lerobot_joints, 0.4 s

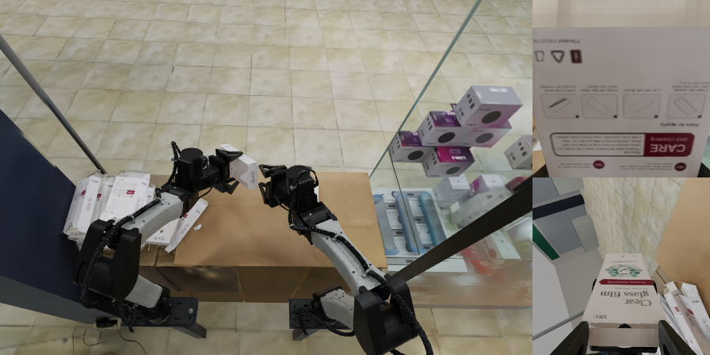R joints 24 67 43 1 -14 101, 337 -49 221, 72 58 -38, -47 0 -88, 57. L joints -18 88 49 15 30 -100, 393 25 189, 60 -72 -34, 49 -1 87, 81. Camera -129 -47 943, 54 -1 -84, 1 -100 2
{"right_j1.pos": 23.6, "right_j2.pos": 67.4, "right_j3.pos": 43.4, "right_j4.pos": 1.0, "right_j5.pos": -14.1, "right_j6.pos": 101.2, "right_grip.pos": 60, "left_j1.pos": -18.0, "left_j2.pos": 87.5, "left_j3.pos": 49.2, "left_j4.pos": 15.1, "left_j5.pos": 30.1, "left_j6.pos": -99.7, "left_grip.pos": 86}

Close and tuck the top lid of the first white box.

{"right_j1.pos": 22.7, "right_j2.pos": 69.5, "right_j3.pos": 44.6, "right_j4.pos": 0.9, "right_j5.pos": -16.5, "right_j6.pos": 100.9, "right_grip.pos": 60, "left_j1.pos": -18.0, "left_j2.pos": 87.5, "left_j3.pos": 49.2, "left_j4.pos": 15.1, "left_j5.pos": 30.1, "left_j6.pos": -99.6, "left_grip.pos": 84}
